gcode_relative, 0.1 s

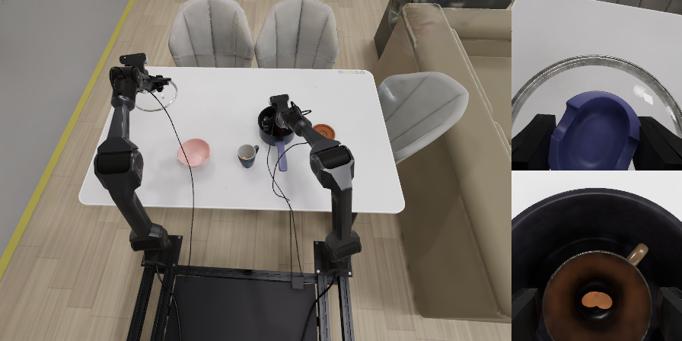R 509 -105 83, 55 13 -83, 23 -97 0, 80. L 507 359 265, 64 10 -76, 16 -99 0, 52. Camera -193 -46 955, 48 3 -88, 4 -100 -1

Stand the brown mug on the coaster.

T1 G91 G1 X-0.4 Y-0.1 Z0.2 A-0.1 B0.0 C0.3 S74.7
T2 G91 G1 X0.0 Y0.0 Z0.0 A0.0 B0.0 C0.0 S11.1
